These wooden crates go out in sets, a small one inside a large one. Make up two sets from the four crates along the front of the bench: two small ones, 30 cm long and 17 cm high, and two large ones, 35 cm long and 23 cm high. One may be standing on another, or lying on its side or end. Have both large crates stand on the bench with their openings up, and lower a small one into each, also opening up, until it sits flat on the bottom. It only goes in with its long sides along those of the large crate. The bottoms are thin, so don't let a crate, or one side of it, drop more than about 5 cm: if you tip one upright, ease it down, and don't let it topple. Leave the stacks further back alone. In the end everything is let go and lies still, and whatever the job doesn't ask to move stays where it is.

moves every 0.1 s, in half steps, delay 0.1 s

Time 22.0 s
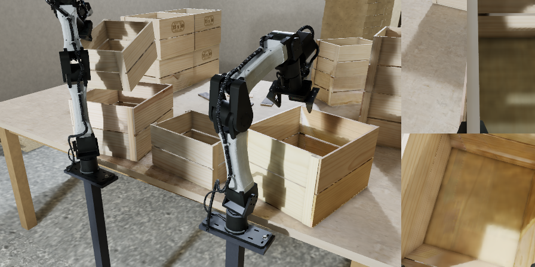C524 R572595516528587541583499445094 L387559636523560576596500472007

L537508516499524477494
L534504508500520478494
L534496501502518482494
L533494495503516483494
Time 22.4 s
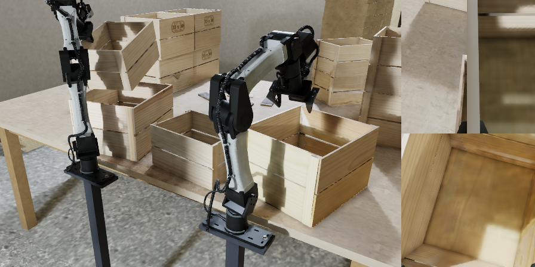C524 R572595516528587541583499445094 L388561639528561574595496468007

L530492494503514486494
L524494493502512489494
L518492490502508492494
L513494491501506494494
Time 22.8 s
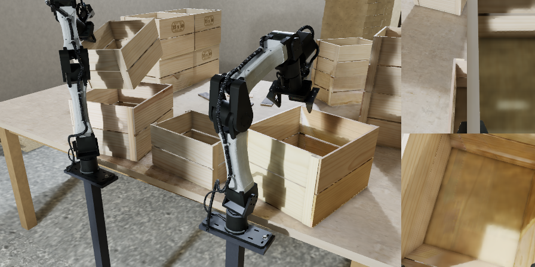C524 R572595516528587541583499445094 L391561640534559573593491464007

L507496493
L503498493
L501500494
L501500494
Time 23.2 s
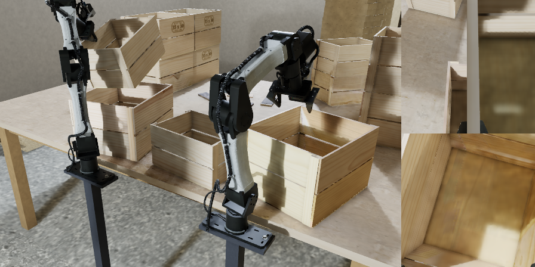C524 R572595516528587541583499445094 L392560639537557573592490461007

L501500494
L501500494
L501500494
L501500494
L501500494
L501500494
L499502496
hold
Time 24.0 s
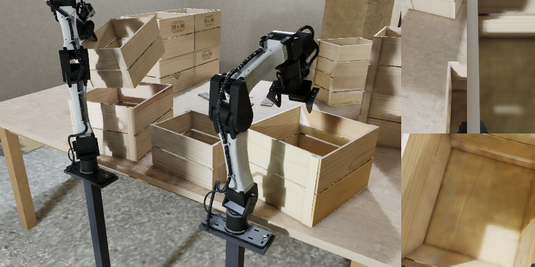C524 R572595516528587541583499445094 L392560639537557573592490461007

hold
hold
hold
hold
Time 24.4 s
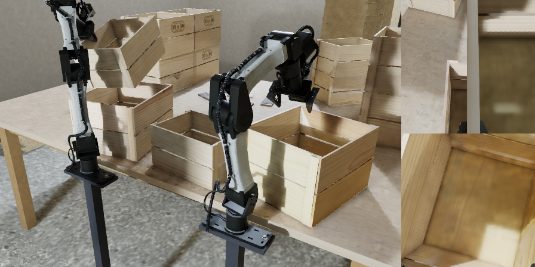C524 R572595516528587541583499445094 L392560639537557573592489461007

L491498501505498511494
L485496503511496519494
L481498503512494525494
L479498505513494530494
L481500511513496527494
L481502518513496523494
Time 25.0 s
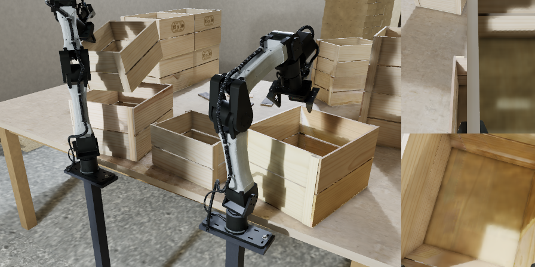C524 R572595516528587541583499445094 L391561636531559574593497463007

L486510522511498517494
L490510524511498512494
L491512526511498512494
L492514527511498512494
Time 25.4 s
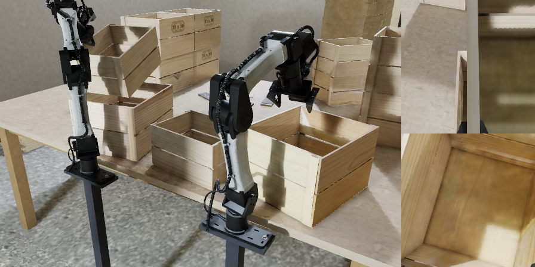C524 R572595516528587541583499445094 L390565636529561574593500463007

L493516529511498512494
L494518531511496512494
L492522532509496513494
L492522532509496513494
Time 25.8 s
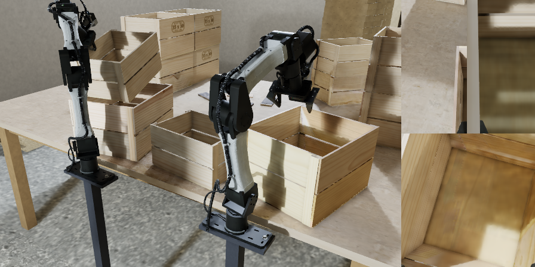C524 R572595516528587541583499445094 L391570637529563573593501463007

L493526529508498512494
L495528525508498512494
L495528511507502507494
L497524495506504506494
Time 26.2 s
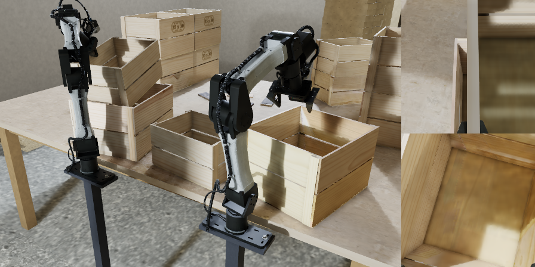C524 R572595516528587541583499445094 L391577638528565570593500462007

L493516486505502504494
L489508481503502501494
L491500490
L498502497
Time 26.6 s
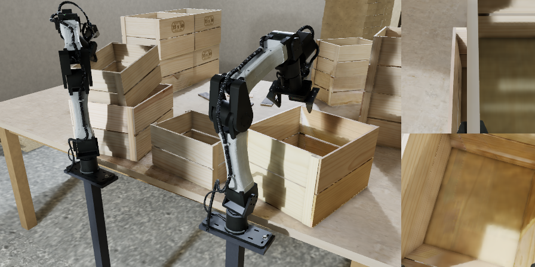C524 R572595516528587541583499445094 L390580635527566570593501463007

L506506498
L509506499
L507506500
L507506500
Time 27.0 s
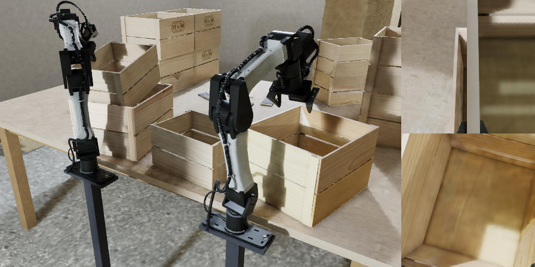C524 R572595516528587541583499445094 L389580635527566570593501463007

L506504501
L504500502
L499516503498500504494
L494530506493498507494
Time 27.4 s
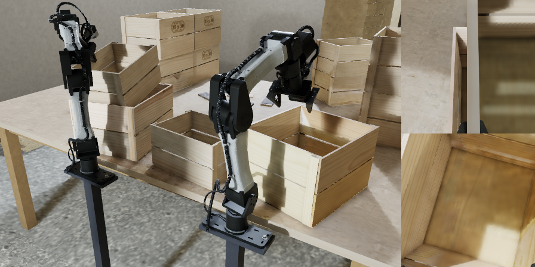C524 R572595516528587541583499445094 L390581635529566569593500462007

L491538516494496509494
L488540522496496512494
L491548526500494514494
L491550526504492517494
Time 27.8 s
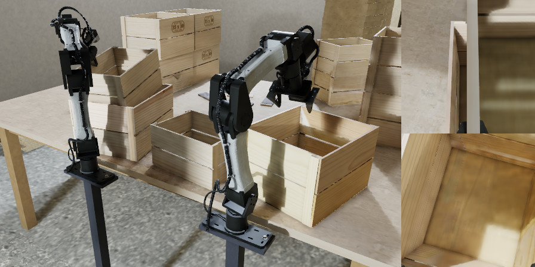C524 R572595516528587541583499445094 L390587636529568567592498462007

L497558528505490518494
L501562533506488520494
L498544533505488518494
L495544532505486518494
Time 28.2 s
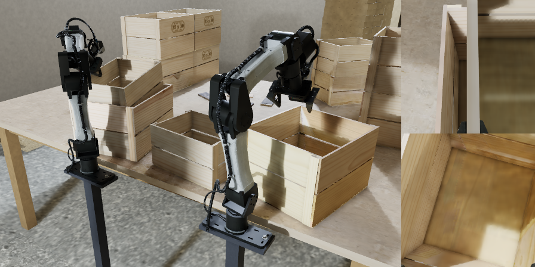C524 R572595516528587541583499445094 L394599638527571565592501461007

L494546531508486519494
L493538529510486518494
L492544527507486517494
L491544530509486520494
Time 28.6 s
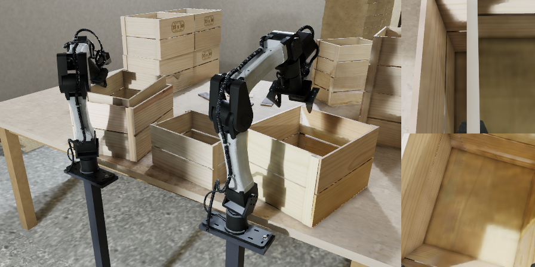C524 R572595516528587541583499445094 L397611638524574563592504460007

L488532529511488519494
L486538526510488515494
L488540525511492512494
L490544524511492509494
